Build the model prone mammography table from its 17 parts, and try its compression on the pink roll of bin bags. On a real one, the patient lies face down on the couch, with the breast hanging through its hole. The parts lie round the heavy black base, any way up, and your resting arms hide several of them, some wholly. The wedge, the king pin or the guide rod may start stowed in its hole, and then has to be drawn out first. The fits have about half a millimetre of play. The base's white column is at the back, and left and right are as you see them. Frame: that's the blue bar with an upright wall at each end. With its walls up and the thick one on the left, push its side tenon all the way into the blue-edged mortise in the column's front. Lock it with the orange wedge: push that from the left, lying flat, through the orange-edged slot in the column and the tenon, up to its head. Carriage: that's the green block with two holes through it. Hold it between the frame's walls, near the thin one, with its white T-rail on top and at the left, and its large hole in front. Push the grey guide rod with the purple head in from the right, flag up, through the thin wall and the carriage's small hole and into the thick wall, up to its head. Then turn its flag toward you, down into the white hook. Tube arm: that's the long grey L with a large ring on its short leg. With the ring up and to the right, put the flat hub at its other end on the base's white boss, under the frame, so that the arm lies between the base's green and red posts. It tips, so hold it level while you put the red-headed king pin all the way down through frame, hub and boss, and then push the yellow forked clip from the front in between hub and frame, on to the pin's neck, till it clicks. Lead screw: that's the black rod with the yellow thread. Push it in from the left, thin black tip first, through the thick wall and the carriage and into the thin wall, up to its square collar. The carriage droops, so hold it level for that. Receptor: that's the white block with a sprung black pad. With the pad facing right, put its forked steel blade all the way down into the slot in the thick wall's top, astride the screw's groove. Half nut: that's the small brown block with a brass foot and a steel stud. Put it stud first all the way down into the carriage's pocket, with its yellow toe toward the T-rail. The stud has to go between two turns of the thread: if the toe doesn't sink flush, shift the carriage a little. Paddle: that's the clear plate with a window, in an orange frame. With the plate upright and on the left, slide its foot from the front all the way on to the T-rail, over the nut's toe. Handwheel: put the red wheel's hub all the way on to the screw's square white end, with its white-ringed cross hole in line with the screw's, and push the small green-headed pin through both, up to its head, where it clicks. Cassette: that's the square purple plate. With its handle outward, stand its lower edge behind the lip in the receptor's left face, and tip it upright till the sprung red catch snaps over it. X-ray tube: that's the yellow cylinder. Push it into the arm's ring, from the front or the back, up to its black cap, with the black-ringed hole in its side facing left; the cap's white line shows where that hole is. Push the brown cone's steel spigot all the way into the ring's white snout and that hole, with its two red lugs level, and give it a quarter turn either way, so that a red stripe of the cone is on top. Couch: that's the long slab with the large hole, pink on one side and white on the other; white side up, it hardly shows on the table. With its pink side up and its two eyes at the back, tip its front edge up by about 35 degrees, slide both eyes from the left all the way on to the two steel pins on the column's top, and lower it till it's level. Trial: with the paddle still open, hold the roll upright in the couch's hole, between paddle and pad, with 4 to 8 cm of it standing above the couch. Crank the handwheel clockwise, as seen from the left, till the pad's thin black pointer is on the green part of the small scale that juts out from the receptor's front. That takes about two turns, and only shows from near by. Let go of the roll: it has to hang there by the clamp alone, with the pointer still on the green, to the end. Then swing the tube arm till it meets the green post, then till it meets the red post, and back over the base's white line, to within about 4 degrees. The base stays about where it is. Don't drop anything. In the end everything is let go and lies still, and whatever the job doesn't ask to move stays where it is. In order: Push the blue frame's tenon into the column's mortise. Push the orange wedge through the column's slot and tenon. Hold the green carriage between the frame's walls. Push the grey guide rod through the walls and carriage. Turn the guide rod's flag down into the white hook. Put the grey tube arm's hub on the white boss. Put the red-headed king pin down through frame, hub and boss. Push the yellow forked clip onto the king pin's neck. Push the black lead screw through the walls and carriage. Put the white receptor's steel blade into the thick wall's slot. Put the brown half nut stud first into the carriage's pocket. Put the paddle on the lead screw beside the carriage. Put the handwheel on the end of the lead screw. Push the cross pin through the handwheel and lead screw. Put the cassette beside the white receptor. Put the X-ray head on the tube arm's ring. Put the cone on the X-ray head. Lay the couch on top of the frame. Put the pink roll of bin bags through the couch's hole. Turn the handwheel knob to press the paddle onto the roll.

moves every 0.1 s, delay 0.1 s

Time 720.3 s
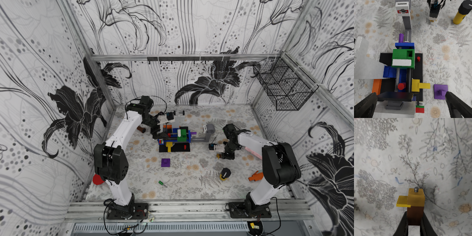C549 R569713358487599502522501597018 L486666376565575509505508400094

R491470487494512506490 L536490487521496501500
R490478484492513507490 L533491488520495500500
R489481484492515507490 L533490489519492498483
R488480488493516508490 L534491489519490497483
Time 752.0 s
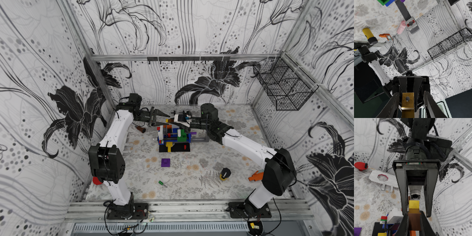C549 R490638371404516524513451586016 L489643374596529501515448584033

R501502501 L473504497500500499500
R501502500 L474505493505500498500
R501502500 L480504489512500498500
R501502500 L485503487518500497500
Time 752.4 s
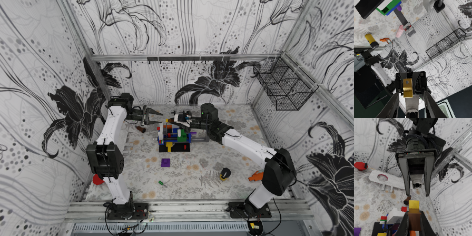C549 R490638371404516524513451586016 L479641376595531506514442580033

R501502500 L489500485523500497500
R501502500 L490495487527500497500
R501511510496501494490 L490496490529499498500
R502520521492503488490 L491500492529499498500
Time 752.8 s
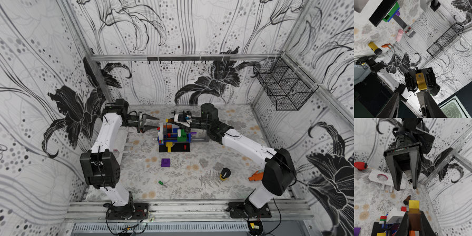C549 R491638371404517524513451586016 L475643370595529512513428568033

R504526526488504483490 L492504494529500499500
R507530524486504481490 L494504495530501500500
R511533517485503480490 L495506498531502501500
R514536513484503479490 L497509498531502502500
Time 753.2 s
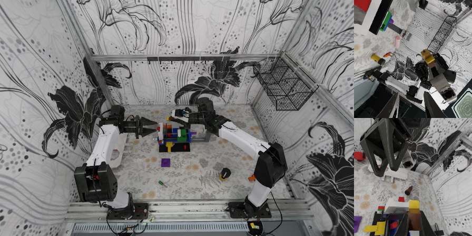C549 R491644380408531525510457590016 L473646366594526521514413548033

R517537509483502478490 L499510499531503503500
R520537506482502478490 L501511500531503504500
R523536501481501478490 L502512502531504505500
R526537496481500478490 L503514502532504506500
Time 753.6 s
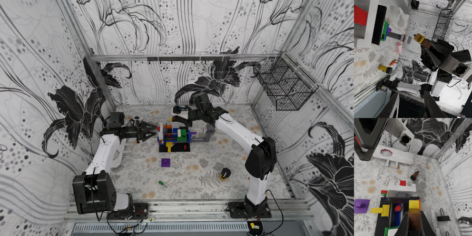C549 R494651385415549522505467594016 L473650364594524525517405528033

R528537491480499478490 L504516504532504508500
R530538487479499479490 L506517504532504509500
R531542483479499480490 L508517506532504510500
R531546480479498480490 L508518507532504510500
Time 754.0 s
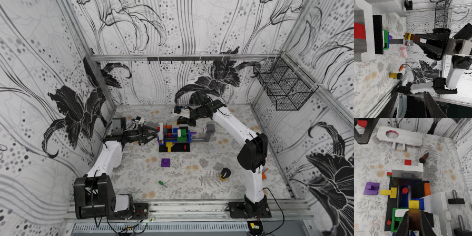C549 R500660387426566513501482598016 L474656364594522527523403502033

R523534482484498485490 L505512507524503508500
R515533485490498491490 L505512507524502508500
R509534487495499495490 L506515507526503508500
R506526490497499497490 L509522505527504509500
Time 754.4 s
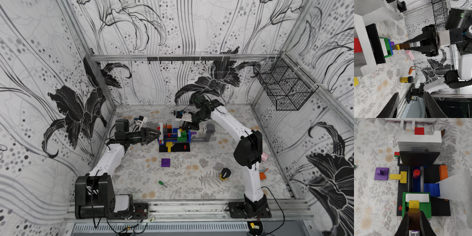C549 R507675383437578499498500600016 L476661364593523528530407477033

R503506495 L509521505529504509500
R499487501504499502490 L509520506530503509500
R500488499503500501490 L509521506530503509500
R501489497 L509521505530503509500
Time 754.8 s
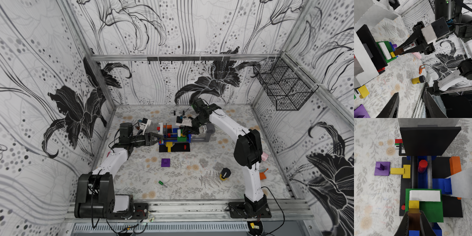C549 R508682382439579497498503600016 L480667363593523529535418454033

R501489497 L508520505531503509500
R501490497 L508519503531502509500
R501494497 L508517503531502509500
R501499497 L508515501531502509500
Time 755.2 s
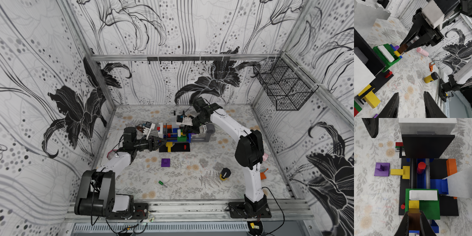C549 R508679382438579499498500600016 L483673362593522530537433436033

R500502498 L508514501531502509500
R501503498 L507514499531502508500
R501503498 L507513498531502508500
R501502499 L504509500523500506500
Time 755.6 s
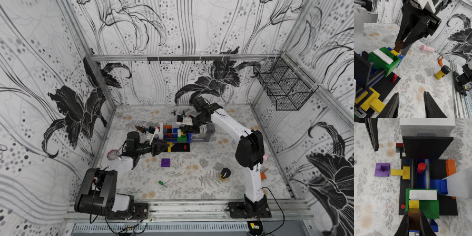C549 R508678382438578499498500600016 L486678360592521532538458418033

R500502499 L504506500522500505500
R500502499 L503505499521500505500
L503508497520500505500
L502507499515499504500
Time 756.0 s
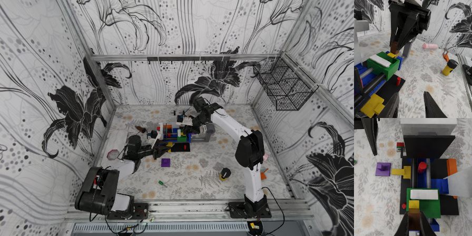C549 R508678382438579498498501600016 L488679358592519534538476411033

L502506499514499503500
L502506499514499503500
L502507496515500504500
L502507496515500504500
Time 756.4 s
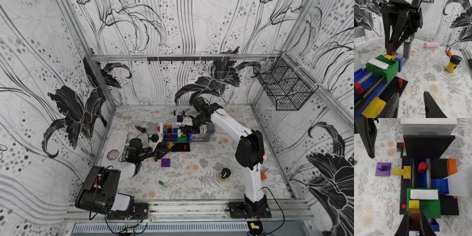C549 R508678382438579498498501600016 L489680357592517536538489408033

L501505499511499503500
L500504501508499502500
L499504502505498501500
L499505502503498501500
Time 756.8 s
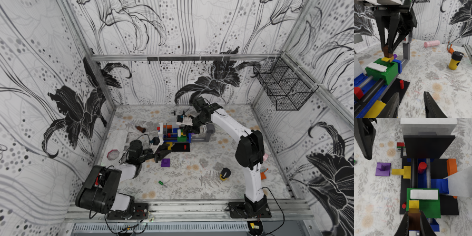C549 R508678382438579498498501600016 L489681356592515536537498407033

L498506501
L499506501
L499505501
L499503501
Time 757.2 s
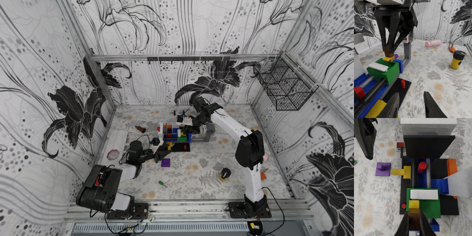C549 R508678382438579498498501600016 L489681356592515537538500407033

hold
hold
hold
hold
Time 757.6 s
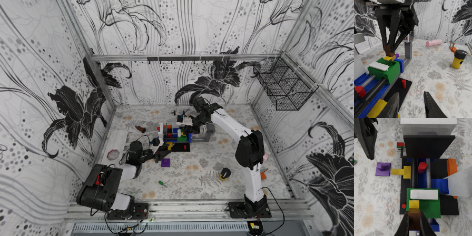C549 R508678382438579498498501600016 L489682356591515538538501408033

R499503500501499499490
R498505499501498498490
R498507499
R498509500
R498508499
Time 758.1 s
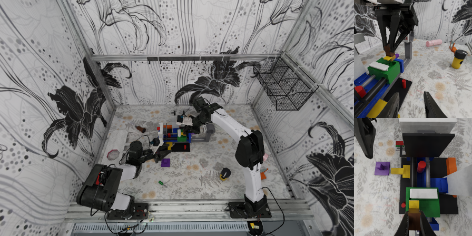C549 R508679382439579499499500600016 L489682356591515538538501408033

R497507499
R497505500
R496505500
R496504500
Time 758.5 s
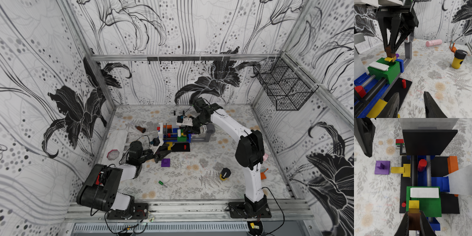C549 R509680382440580499499501600016 L489682356591515538538501408033

R496504500
R497504500
R497504500
R498503500
hold
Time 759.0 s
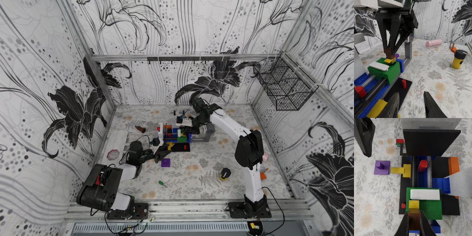C549 R508681382440580498497500600016 L489682356591515538538501408033

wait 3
R501501501
R502503501
R502504501
R502506501
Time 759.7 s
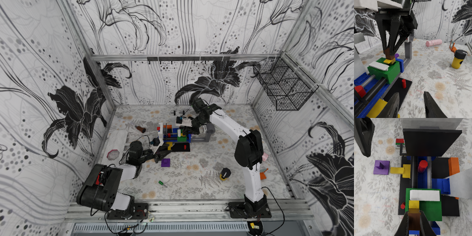C549 R508681382440580498497500600016 L489682356591515538538501408033

R502506501
R502506501
R502506501
R502506501
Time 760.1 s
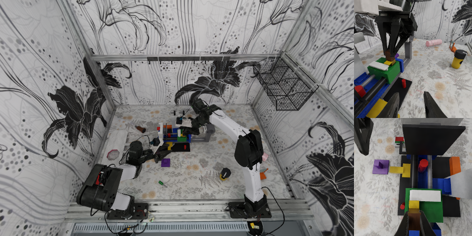C549 R508682382440580498497499600016 L489682356591515538538501408033

R503506500
R503505500
R503505500
R503505500
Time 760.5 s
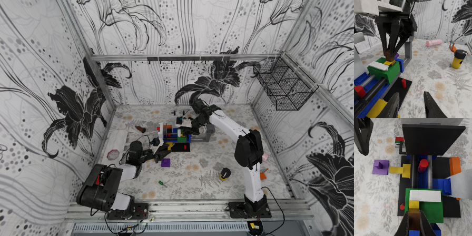C549 R508682382439579498496500600016 L489682356591515538538501408033

R503505500
R503505500
R503505500
R503505501
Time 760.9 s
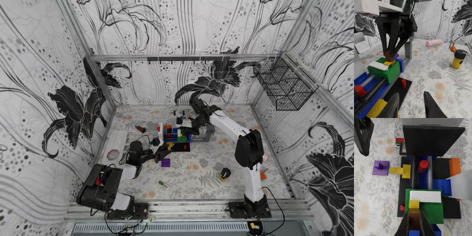C549 R507682382438579498496499600016 L489682356591515538538501408033

R503505501
R503505501
R503505501
R503504500
R503504500
R503504500
R503504500
R502504500
R502504500
R502504499
R502504500
R502503500
R502504500
R502504500
R502503500
R502503500
R502503500
R502503500
R502502500
R502504500
R502507500
R502508499
R503510498498500497490
R503510498498500497490
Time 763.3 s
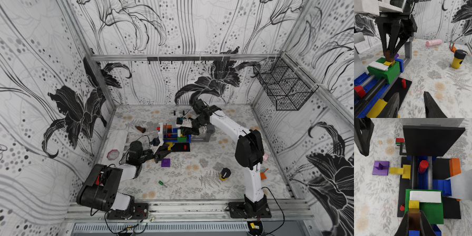C549 R507683382438578498496499600016 L489682356591515538538501408033

R503509499498500497490
R503509500499500497490
R502509500
R502509500
R502509500
R503509500
R503509500
R503509500
R503509500499501497490
R503509500499501497490
R503509500499501497490
R504509500498501497490
R504506500499500498490
R504502500500500500490
R504503500
R506504499
R507505498499500499490
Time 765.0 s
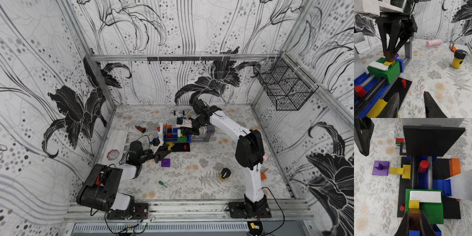C549 R507683382438578499496499600016 L489682356591515538538501408033

R509505499
R510506500
R512507500
R512506500499500497490
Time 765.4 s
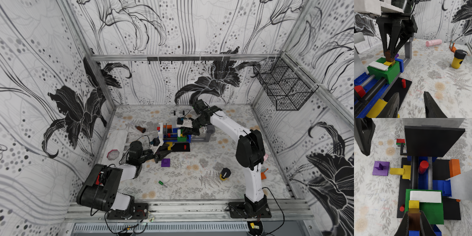C549 R508683382436577498495498600016 L489682356591515538538501408033

R511506500499501496490
R511506500498501496490
R511506500498501496490
R511506500498501496490
R511506500498502496490
